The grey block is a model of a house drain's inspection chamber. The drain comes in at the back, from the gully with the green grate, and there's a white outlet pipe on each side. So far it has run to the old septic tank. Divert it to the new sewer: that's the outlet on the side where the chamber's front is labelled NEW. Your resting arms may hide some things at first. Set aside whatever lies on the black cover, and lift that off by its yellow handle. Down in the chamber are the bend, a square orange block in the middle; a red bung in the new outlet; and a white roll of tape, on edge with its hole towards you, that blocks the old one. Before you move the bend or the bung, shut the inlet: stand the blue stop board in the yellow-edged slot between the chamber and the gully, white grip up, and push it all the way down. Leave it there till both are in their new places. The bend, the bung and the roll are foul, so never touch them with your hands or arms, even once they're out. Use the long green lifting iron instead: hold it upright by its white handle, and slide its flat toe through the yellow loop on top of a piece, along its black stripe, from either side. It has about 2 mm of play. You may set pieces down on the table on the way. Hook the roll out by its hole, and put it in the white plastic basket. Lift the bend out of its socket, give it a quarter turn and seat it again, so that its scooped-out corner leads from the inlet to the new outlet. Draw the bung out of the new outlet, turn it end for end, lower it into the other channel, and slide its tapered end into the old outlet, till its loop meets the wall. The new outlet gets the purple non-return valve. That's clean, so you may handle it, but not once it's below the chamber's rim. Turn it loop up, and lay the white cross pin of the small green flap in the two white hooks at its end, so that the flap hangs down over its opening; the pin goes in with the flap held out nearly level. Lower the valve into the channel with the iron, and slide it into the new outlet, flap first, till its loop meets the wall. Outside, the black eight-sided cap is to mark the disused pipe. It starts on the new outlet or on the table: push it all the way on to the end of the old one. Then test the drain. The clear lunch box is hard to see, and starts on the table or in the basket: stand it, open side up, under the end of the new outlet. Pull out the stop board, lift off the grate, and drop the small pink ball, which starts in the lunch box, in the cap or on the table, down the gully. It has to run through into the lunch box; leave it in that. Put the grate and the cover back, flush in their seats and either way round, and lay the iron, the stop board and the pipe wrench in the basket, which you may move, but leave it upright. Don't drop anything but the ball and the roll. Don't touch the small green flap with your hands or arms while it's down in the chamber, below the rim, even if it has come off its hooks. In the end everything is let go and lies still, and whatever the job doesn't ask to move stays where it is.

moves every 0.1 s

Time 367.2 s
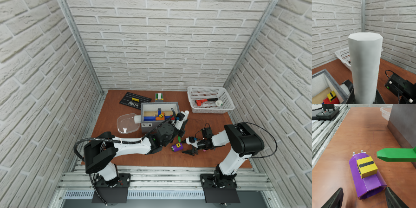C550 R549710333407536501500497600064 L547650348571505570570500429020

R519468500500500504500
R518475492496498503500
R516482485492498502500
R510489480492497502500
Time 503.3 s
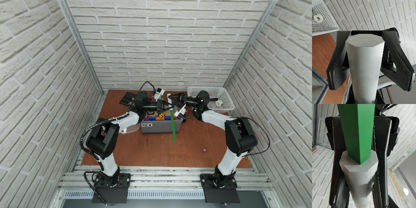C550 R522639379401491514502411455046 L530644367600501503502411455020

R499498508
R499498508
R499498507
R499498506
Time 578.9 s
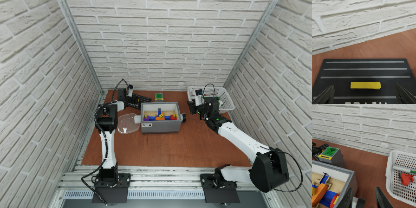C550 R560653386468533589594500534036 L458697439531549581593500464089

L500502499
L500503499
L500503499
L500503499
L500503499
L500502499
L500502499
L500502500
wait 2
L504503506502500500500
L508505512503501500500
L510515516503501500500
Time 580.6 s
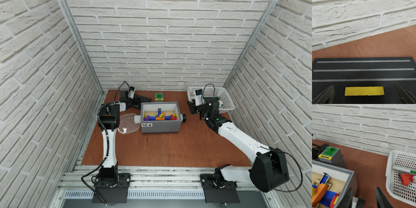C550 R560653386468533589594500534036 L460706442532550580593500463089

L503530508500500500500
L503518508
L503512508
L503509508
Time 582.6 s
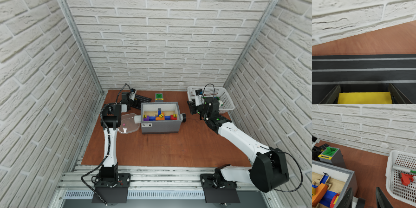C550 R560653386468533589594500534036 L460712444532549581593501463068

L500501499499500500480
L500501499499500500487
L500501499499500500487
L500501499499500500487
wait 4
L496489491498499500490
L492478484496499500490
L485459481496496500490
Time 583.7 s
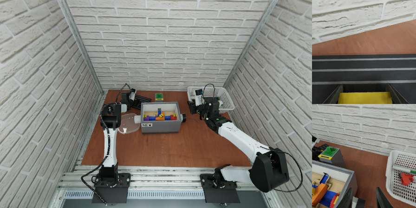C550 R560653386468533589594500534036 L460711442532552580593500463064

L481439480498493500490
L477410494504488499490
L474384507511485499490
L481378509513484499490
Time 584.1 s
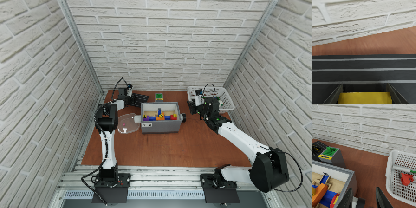C550 R560653386468533589594500534036 L455695439524556580596498473064

L489378506514485498490
L494394497512486498490
L497409491510487498490
L501424489508489498490
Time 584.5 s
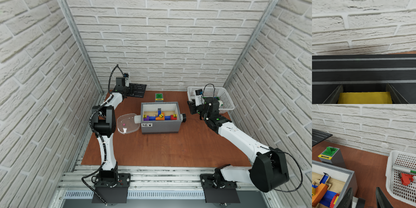C550 R560653386468533589594500534036 L452670439512551585599499486064

L501430488508490497490
L502426486509489497490
L502419484511488497490
L504416482512489497490
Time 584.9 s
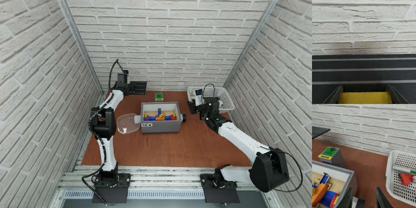C550 R560653386468533589594500534036 L454661435505552585600498495064

L506415481513490497490
L507419478513490497490
L508424476512489496490
L509430473511489496490
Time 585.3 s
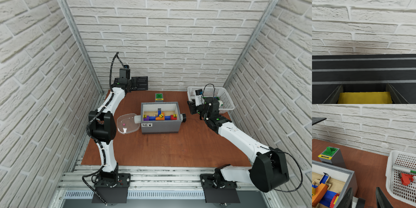C550 R560653386468533589594500534036 L459647430499550587600496503064

L510432472511489496490
L510435471512490496490
L510437470512490496490
L512440469512490495490
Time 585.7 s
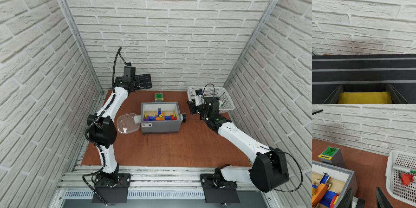C550 R560653386468533589594500534036 L465639422494548587599494510064

L514442467511490495490
L516453467509491496490
L516463466508491497490
L514469467507492497490
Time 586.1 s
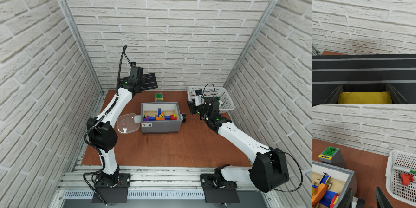C550 R560653386468533589594500534036 L474633414491548587599493514064

L514473468508492497490
L515479469507493498490
L517485469506493498490
L518489471506495498490
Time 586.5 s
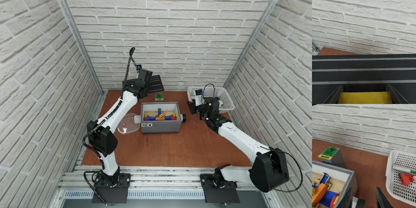C550 R560653386468533589594500534036 L483632405489547588598493516064

L518492472505495499490
L517491476507496498490
L517488480509496497490
L517493480509497497490
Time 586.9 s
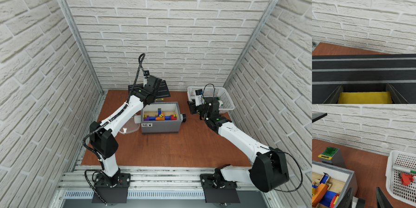C550 R560653386468533589594500534036 L493637398490549587599495514064

L519496480509498497490
L518498481508499497490
L516498482508499497490
L517504481507500498490
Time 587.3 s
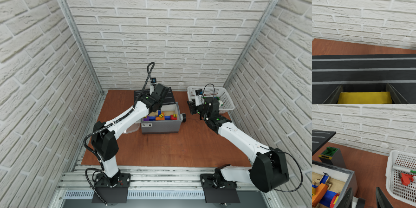C550 R560653386468533589594500534036 L502645391492550586599498510064

L519511479506502498490
L522523479503503500490
L523532481502504502490
L517528486503502501490
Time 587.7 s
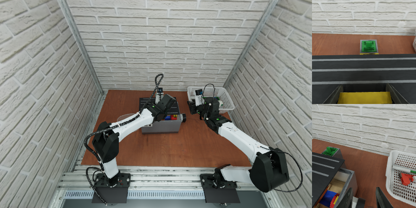C550 R560653386468533589594500534036 L510658383497553584600502502064

L512526491504501500490
L505523499504499499490
L501522503505498499490
L502511507507497497490
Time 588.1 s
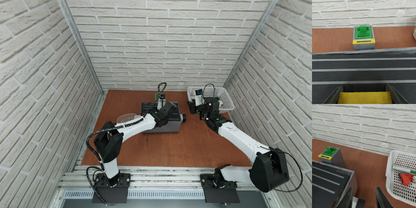C550 R560653386468533589594500534036 L513668380498555584600504500064

L503502508508497496490
L503494508508497496490
L501493506507497497490
L501493505506498497490
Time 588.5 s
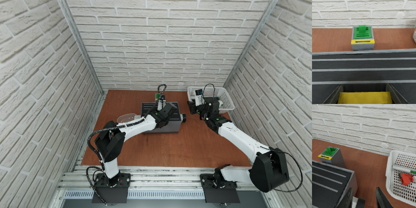C550 R560653386468533589594500534036 L513669382498553585600502501064

L500494504505498498490
L499496503504498499490
L499497502504498499490
L498497502504498499490
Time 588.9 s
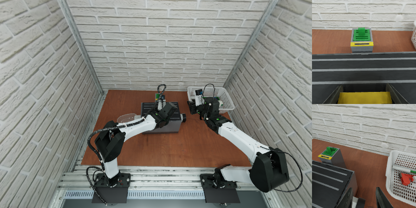C550 R560653386468533589594500534036 L514668382499551586600500501064

L498498501503498500490
L498497501
L499497501
L500498500
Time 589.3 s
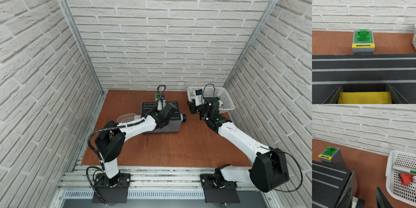C550 R560653386468533589594500534036 L513668383498549587600500503064

hold
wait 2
L499505502498502500490
L498510504496503501490
L499510504496503501490
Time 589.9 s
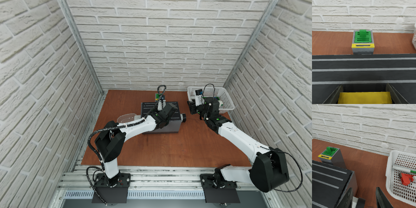C550 R560653386468533589594500534036 L514668383498549587600501502064

L500510502496503500490
L501510501497502500490
L503510500497502500490
L501510500
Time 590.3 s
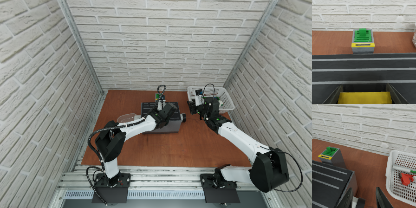C550 R560653386468533589594500534036 L513668383498550587600501502064

L500510500499501500490
L499509501
L499507501500500499490
L498506501
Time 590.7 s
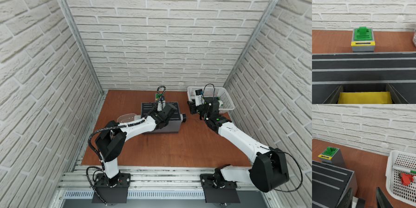C550 R560653386468533589594500534036 L513670383498549587600500502064

L498505501
L498505501
L498504501
L498504501
L499504500
L499504500
L499504500
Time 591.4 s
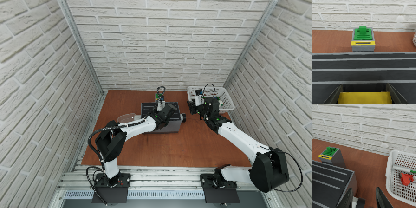C550 R560653386468533589594500534036 L513670383498549587600500502064

L499503500
L500503500
L501502500
hold
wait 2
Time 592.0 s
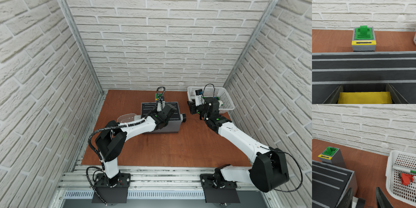C550 R560653386468533589594500534036 L513671383498549587600500502064

L501501500499500500520
L501501500499500500520
L501501499499500500514
hold
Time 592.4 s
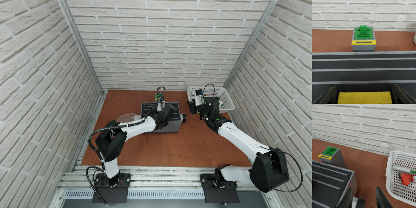C550 R560653386468533589594500534036 L513671383498549587600500502083

hold
hold
L501481494500501499500
L502462488501501498500
L502458486
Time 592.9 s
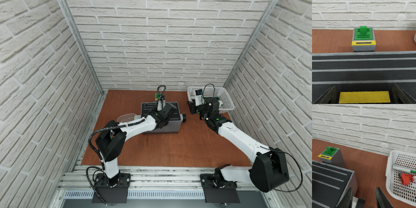C550 R560653386468533589594500534036 L513668383498551586600501502083

L500460483501500499500
L497472486
L494484491
L492490494
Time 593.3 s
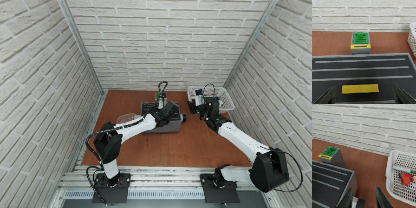C550 R560653386468533589594500534036 L515662380499552586600501500083

L493489495
L494487496503498500500
L495487497503498499500
L495487497503498499500
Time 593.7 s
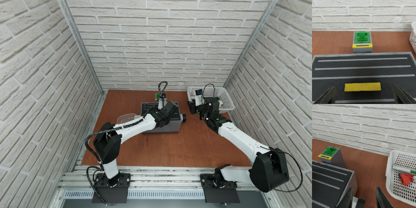C550 R560653386468533589594500534036 L514662379498551586600501501083

L497489498
L498494499
hold
hold
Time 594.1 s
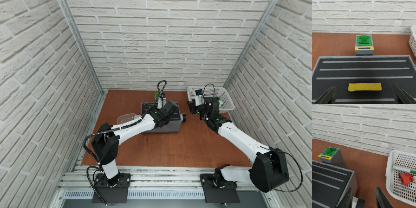C550 R560653386468533589594500534036 L513659379497550587600501502083

hold
hold
hold
hold
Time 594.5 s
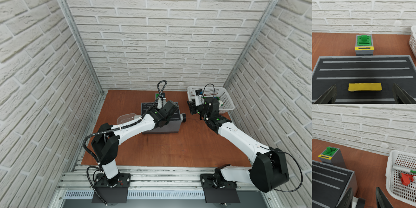C550 R560653386468533589594500534036 L513659379497550587600501503083

hold
hold
hold
hold
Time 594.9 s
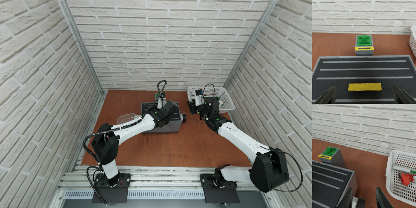C550 R560653386468533589594500534036 L513659379497550587600501503083

hold
hold
hold
hold
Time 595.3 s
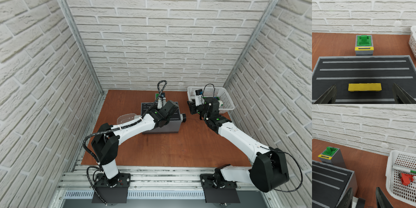C550 R560653386468533589594500534036 L513659379498550587600501503083

done
